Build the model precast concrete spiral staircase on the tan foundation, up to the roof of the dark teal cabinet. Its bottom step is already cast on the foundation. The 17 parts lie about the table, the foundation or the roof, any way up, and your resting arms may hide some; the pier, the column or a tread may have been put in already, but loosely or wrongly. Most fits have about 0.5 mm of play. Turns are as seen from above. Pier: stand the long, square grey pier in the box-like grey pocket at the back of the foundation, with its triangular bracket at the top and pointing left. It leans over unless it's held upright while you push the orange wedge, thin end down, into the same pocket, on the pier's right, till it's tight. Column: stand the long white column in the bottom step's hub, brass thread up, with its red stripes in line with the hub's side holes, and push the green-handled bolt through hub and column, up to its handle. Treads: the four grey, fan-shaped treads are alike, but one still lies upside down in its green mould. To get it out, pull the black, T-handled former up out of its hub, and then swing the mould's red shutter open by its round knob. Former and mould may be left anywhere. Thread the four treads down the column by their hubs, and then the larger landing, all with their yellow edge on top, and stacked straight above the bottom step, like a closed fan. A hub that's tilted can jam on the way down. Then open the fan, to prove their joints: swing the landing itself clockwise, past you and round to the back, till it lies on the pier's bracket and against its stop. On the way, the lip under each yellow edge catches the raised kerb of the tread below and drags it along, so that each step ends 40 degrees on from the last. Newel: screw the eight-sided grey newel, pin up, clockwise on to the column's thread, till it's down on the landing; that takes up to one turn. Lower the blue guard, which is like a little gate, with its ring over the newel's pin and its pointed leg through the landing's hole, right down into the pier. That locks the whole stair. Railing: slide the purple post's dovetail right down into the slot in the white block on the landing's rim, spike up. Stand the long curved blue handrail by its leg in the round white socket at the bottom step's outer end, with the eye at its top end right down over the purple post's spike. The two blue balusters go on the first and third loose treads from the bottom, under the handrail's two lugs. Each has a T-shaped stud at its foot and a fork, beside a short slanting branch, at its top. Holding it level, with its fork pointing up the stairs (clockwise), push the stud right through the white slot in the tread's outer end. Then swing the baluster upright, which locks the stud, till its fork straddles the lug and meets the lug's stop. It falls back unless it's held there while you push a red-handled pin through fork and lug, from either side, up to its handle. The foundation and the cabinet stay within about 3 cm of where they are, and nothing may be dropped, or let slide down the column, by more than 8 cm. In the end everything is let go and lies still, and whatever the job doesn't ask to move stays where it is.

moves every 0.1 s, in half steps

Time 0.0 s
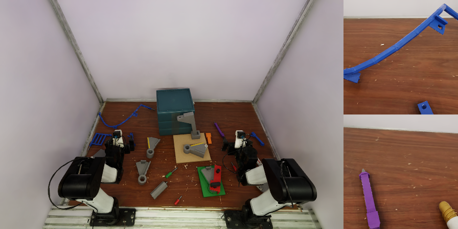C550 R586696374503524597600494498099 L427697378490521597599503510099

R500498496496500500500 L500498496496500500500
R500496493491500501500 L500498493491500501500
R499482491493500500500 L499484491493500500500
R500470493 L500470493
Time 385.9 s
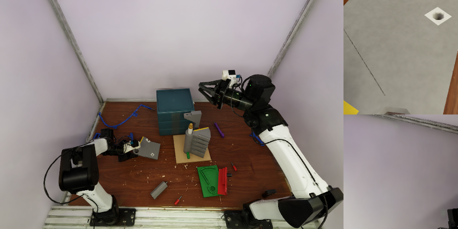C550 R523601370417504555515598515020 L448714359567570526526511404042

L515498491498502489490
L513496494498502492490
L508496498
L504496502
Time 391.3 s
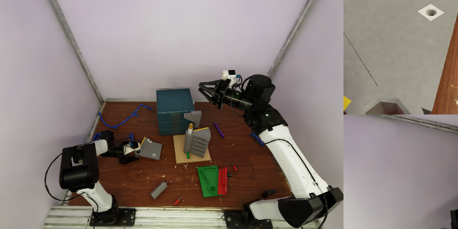C550 R523601370417504555515598515020 L449715357570566525525509404063

L467456488499498498500
L468442494505492497500
L469434496511484495500
L474438492515476493500
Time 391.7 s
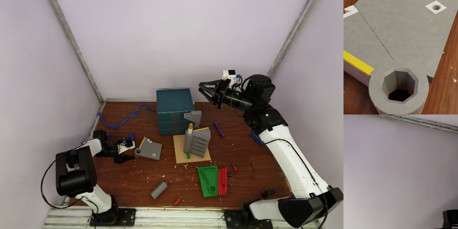C550 R523601370417504555515598515020 L443709357569565531531512406063

L478446490515470491500
L482468483516464488500
L480478486519460486500
L482490485521458485500
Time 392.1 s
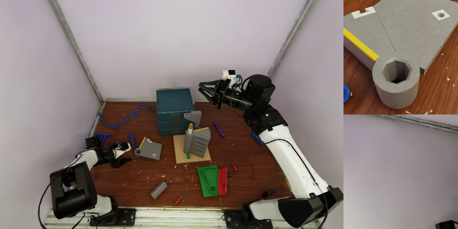C550 R523601370417504555515598515020 L440706352566559547547516413063

L482494490521460485500
L484490501519472488500
L486488504518478491500
L487486506516482492500
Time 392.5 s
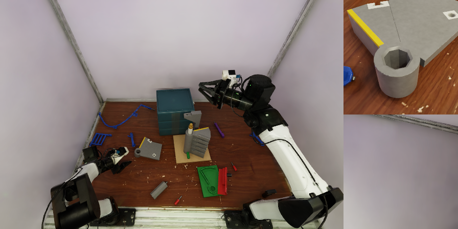C550 R523601370417504555515598515020 L439707349561552559560517422063

L492492495513484494500
L493492497511486495500
L493492497510488496500
L493494497507490496500
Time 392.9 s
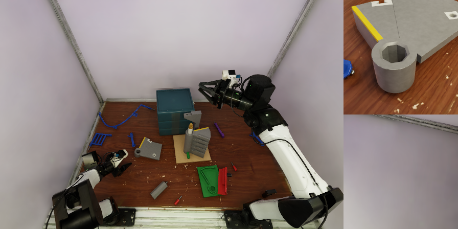C550 R523601370417504555515598515020 L439708347559549564565517426063

L494496494507490496500
L495496496506492499500
L497494499506494499500
L496490505506496501500
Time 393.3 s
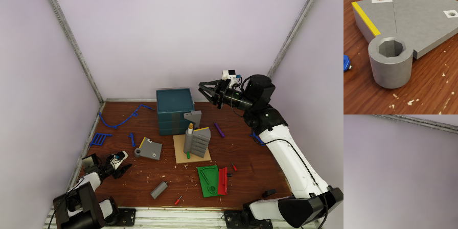C550 R523601370417504555515598515020 L439709346558548566568516428063

L494490506506496501500
L496490505
L496490505
L496494505
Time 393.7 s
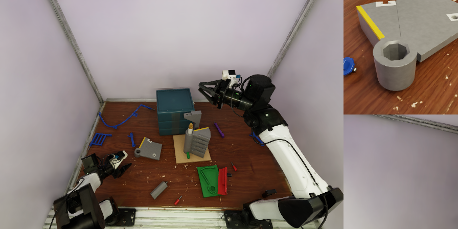C550 R523601370417504555515598515020 L439707347557547567568518429063

L497498502
hold
hold
hold
L507498531508490502500
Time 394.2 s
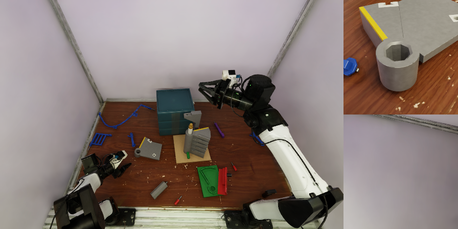C550 R523601370417504555515598515020 L438707347557546568569518430063

L515496559514480503500
L514494564515478505500
L513498567512480504500
L513502563511482503500
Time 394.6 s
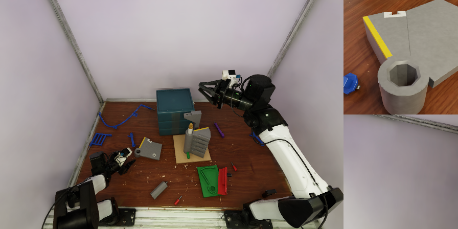C550 R523601370417504555515598515020 L443709353554544572572520434063

L521512553508488502500
L517514543506490501500
L510506539507492503500
L507502534507494503500
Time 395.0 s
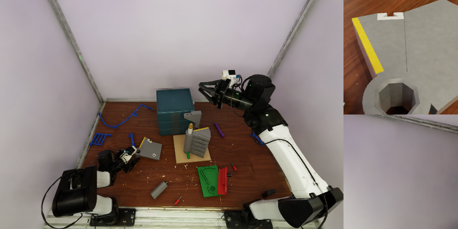C550 R523601370417504555515598515020 L448713357553545572573518434063

L506502529505496504500
L504500526505496504500
L503500524505498504500
L503500524505498504500
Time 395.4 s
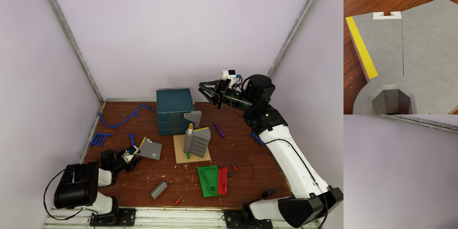C550 R523601370417504555515598515020 L449715358553546571573517434063

L506504525
L509504523502500503500
L505500523
L500494523505498504500
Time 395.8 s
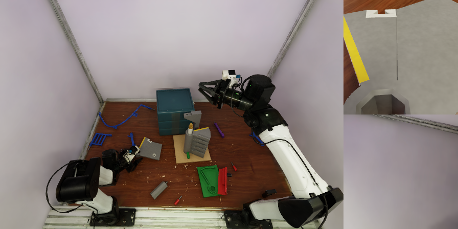C550 R523601370417504555515598515020 L450717358554546570573516433063

L498496520505498504500
L499496517503498505500
L499496517503498505500
L499496517505498504500
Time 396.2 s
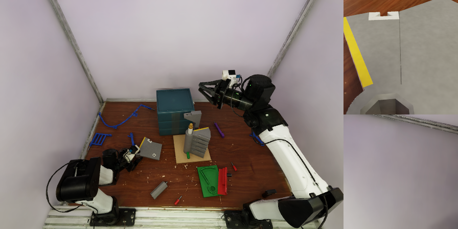C550 R523601370417504555515598515020 L450716360553546571573517434063

L498498513
L498500508
L499498506
L500496504
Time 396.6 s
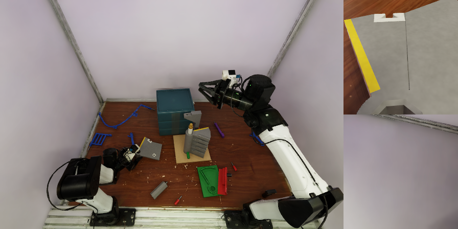C550 R523601370417504555515598515020 L450716361552546572573519435063

hold
hold
hold
hold
L500500500500500500460
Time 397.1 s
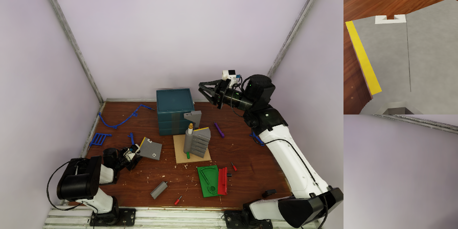C550 R523601370417504555515598515020 L450716361552546572573519435055

L500500500500500500460
L500500500500500500460
L502500499500500500460
L502500499500500500460
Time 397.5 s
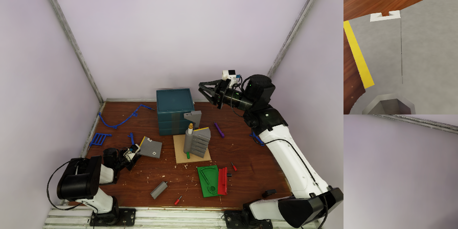C550 R523601370417504555515598515020 L450716361552546572573519435043

L502500499500500500460
hold
L501500497
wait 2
R504488495496500498500 L500496493494502499490
R510476489492498498500 L502492487490502499490
R517454485494498499500 L503480486490502499490
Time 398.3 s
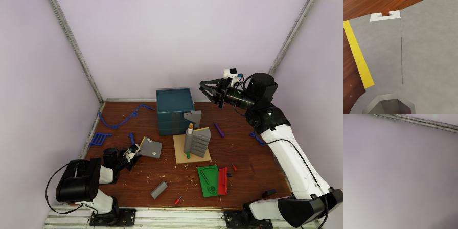C550 R524597369417504555515598515020 L450716360552548571573518434043

R519444486 L503470489492502498490
R516458492494498499500 L506462491494504499490
R511472498494498499500 L509456492496506498490
R502500503493498497500 L515448486498510497490
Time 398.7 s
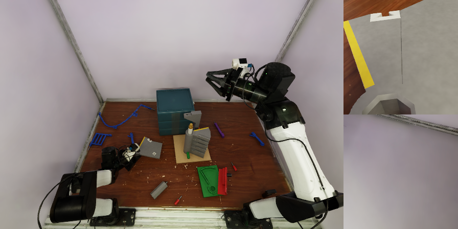C550 R527586367417501556514597519020 L451711358552550569573515434043

R499514506491498496500 L520444479495512496490
R498518508491498496500 L529434471494518494490
R498516508493498497500 L536424464496522493490
R497510507 L540418462495524491490
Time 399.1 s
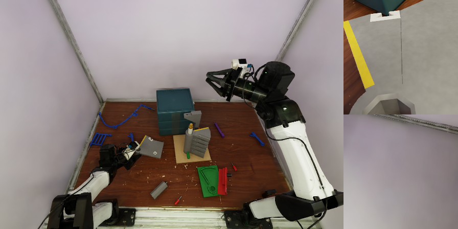C550 R527587367417503555514598516020 L453702355556550566570513430043

R499508506 L542416458495526491490
R499508506 L535434465493522493490
R499504503 L536432464495524491490
L538426463495524491490
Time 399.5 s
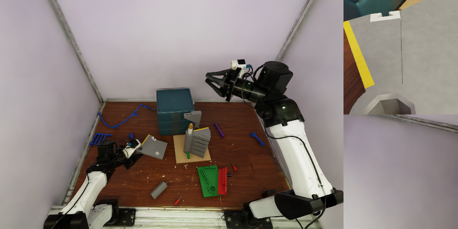C550 R527588368416505555515598515020 L458692350562551559565509424043

L539416464498526492490
L542402469504528491490
L545400470503530489490
L548400468501530490490
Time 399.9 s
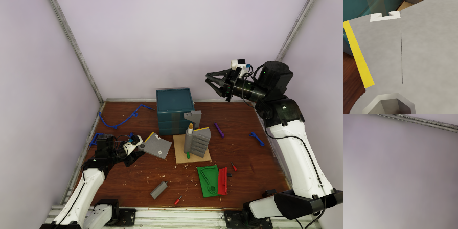C550 R527588368416505555515598515020 L463680348569550553557507418043

L539422471501526490490
L539422476501526490490
L543424478498528489490
L551410480501532490490
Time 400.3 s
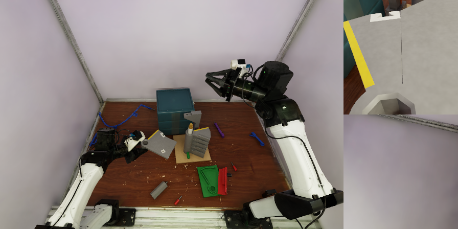C550 R527588368416505555515598515020 L469670346575549545549505413043

L542420484503526489490
L544422484503528489490
L548424487500530488490
L560414491500534488490
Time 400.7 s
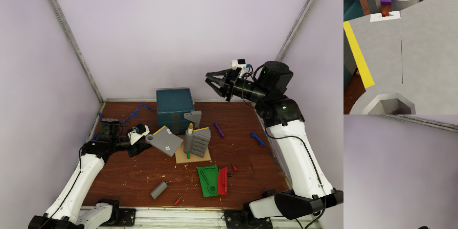C550 R527588368416505555515598515020 L475660346581547536539503408043

L548424490503528489490
L551428492502528487490
L556434496501530486490
L569426502501536486490
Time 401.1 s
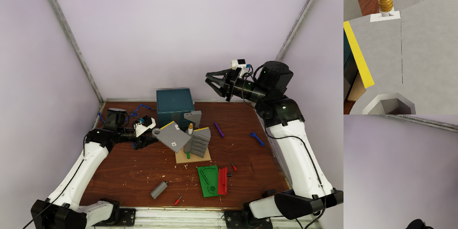C550 R527588368416505555515598515020 L484651348586545526528502404043

L553438498502528487490
L556440499502528487490
L559444501499530487490
L575440511499536487490
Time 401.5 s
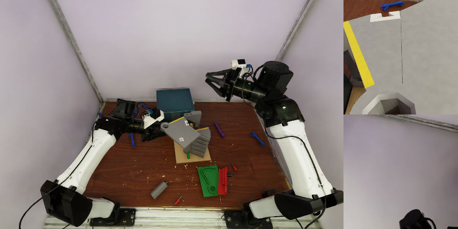C550 R527588368416505555515598515020 L493645352589543515516500401043

L554454504499528487490
L555460501499526487490
L559462501499528487490
L577454511501532486490
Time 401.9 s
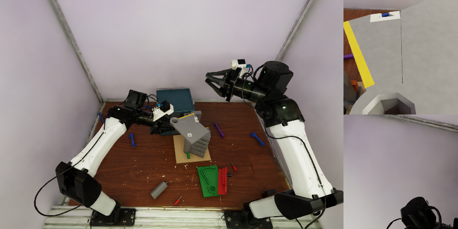C550 R527588368416505555515598515020 L503642356591541505506499400043

L583460517499532487490
L578468516497530488490
L571472513497528488490
L544474499497522488490
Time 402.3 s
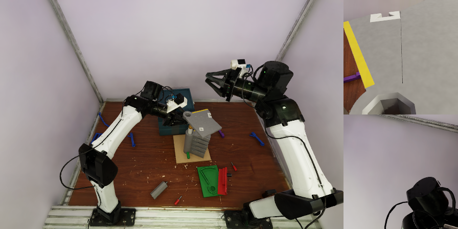C550 R527588368416505555515598515020 L517641362592538494494498400043

L535482495500520488490
L527484495502518487490
L526480496504516488490
L519492493504514488490
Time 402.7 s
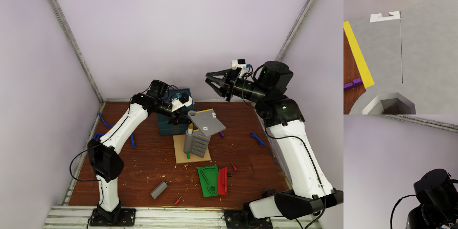C550 R527588368416505555515598515020 L521642364592537490490497400043

L512496493504512488490
L507498493504512488490
L505502490503510489490
L503502489501510490490
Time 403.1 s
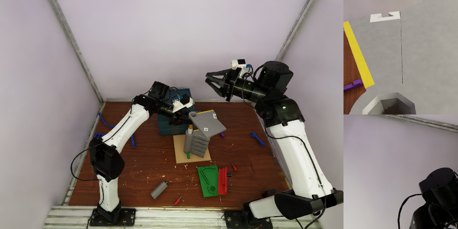C550 R527588368416505555515598515020 L522645364592537490490498401043

L501504486499510491490
L499496484501510490490
L499494484501510490490
L499486484503510489490
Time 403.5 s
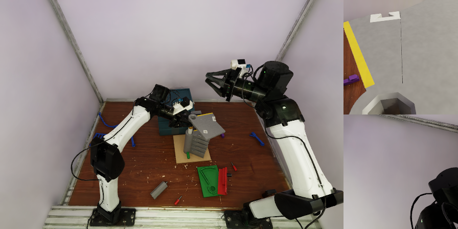C550 R527588368416505555515598515020 L522649364592538489489496401043

L499476484504510488490
L499474484504510488490
L498474482503510489490
L498474482503510489490
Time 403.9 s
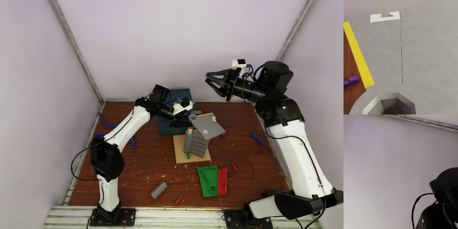C550 R527588368416504555515598515020 L523649364592536488488496401043

L498476482504508491490
L497480488503506493490
L496482490
L496482493
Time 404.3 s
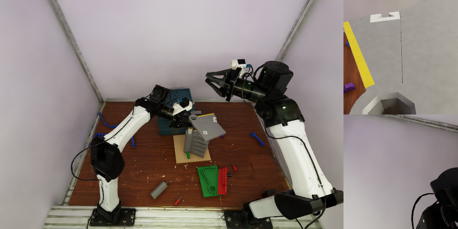C550 R527588368416504555515598515020 L523648363593534485485497401043

L495486496
L496488498
L497494499
hold
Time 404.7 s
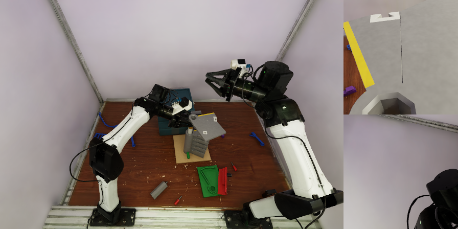C550 R527588368416504555515598515020 L522646362593533485484499401043

hold
hold
hold
hold
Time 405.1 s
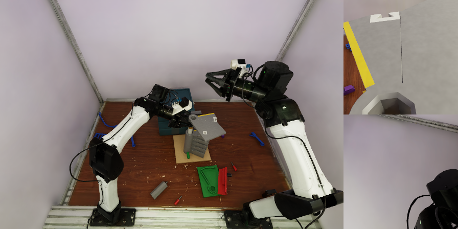C550 R527588368416504555515598515020 L522646362593533485484498401043

hold
hold
hold
hold
L495512510512498497490
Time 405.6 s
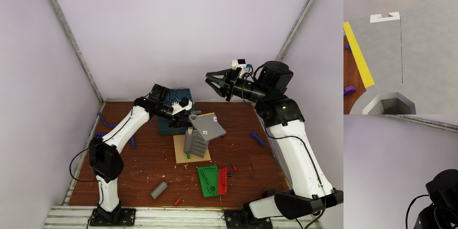C550 R527588368416504555515598515020 L522646362593533485484499401043

L491522520525498492490
L491540515522498494490
L492548514514496496490
L495554515506494501490
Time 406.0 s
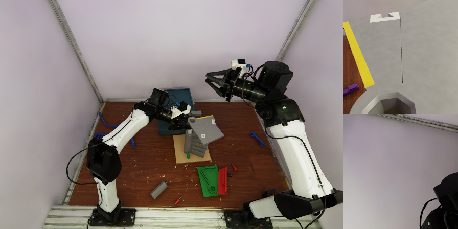C550 R527588368416504555515598515020 L522651362594532486484504401043

L494558513501494506490
L494558513498492508490
L490560511496492512490
L491562512494492513490
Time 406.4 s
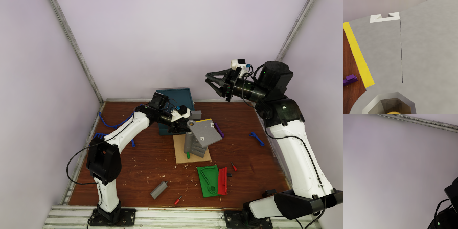C550 R527588368416504555515598515020 L521657362593534487486502401043

L491562512494492513490
L493568511495492510490
L495572510495494508490
L494576509495494508490
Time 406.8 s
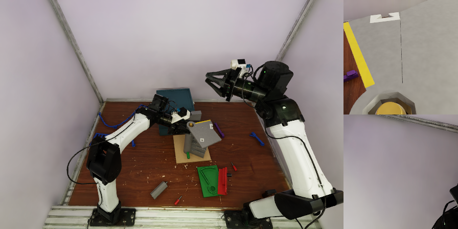C550 R527588368416504555515598515020 L521661363593535488486503401043

L493578507494494509490
L490584506491494512490
L489590505490492513490
L489584505488492515490
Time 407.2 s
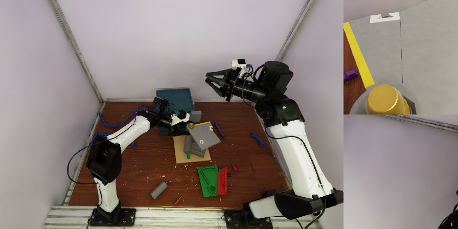C550 R527588368416504555515598515020 L521665363594533488485505401043

L489580502488492515490
L492554502492494510490
L495536503494498506490
L497522502497498502490
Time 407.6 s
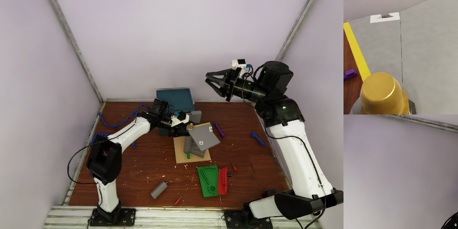C550 R527588368416504555515598515020 L521666363594533488485506401043

L497512502500500500490
L497512502
L497512502
L497512502
L497512502
L497512502
L497512502
L498512501
L498512501
L498512501
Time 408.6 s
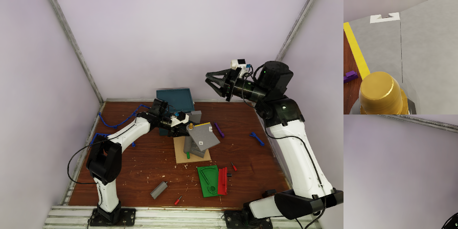C550 R527588368416504555515598515020 L521666363594532487485506401043

L498512501
L498512501
L498512501
L498512501496496505490
L498510501496498505490
L498510501496496505490
L498510501496496505490
L498510501496496505490
L498510501
L498510501
